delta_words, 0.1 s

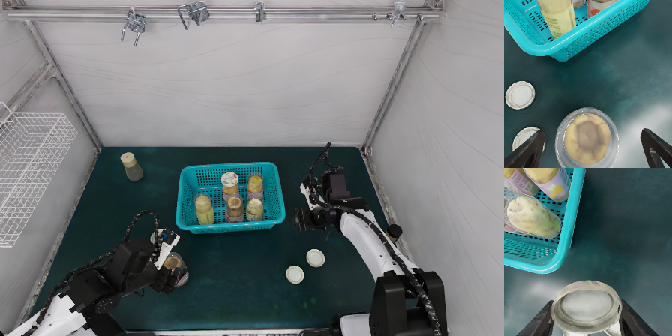R 164 758 443, -33 86 40, 93 23 28, 58. L -216 766 311, 37 74 56, 84 0 -55, 88. Camera 895, 1 76 65, 100 -1 0

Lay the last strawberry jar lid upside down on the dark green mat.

R right 17 down 37 away 2 tipnear 9 cw 4 tipright 5 close 15 L left 1 down 2 away 4 ccw 2 close 1
